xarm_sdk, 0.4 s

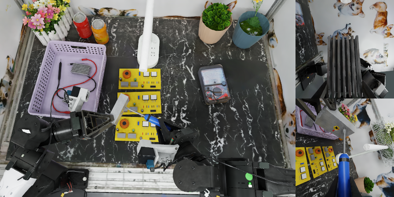R 136 -46 328, 75 55 -38, 58 -26 77, 17. L 151 92 314, 25 -97 4, -10 1 99, 44. Camera -2 -3 895, 35 -1 -94, 2 -100 2
right.set_servo_cartesian([136.0, -45.7, 328.0, 116.2, -30.9, 112.0])
right.set_gripper_position(153)
left.set_servo_cartesian([150.8, 92.2, 313.7, 87.8, -5.5, 14.9])
left.set_gripper_position(408)

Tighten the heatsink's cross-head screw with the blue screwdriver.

right.set_servo_cartesian([134.6, -37.6, 317.2, 117.0, -30.3, 112.6])
right.set_gripper_position(0)
left.set_servo_cartesian([150.9, 92.2, 313.6, 87.8, -5.5, 14.9])
left.set_gripper_position(0)
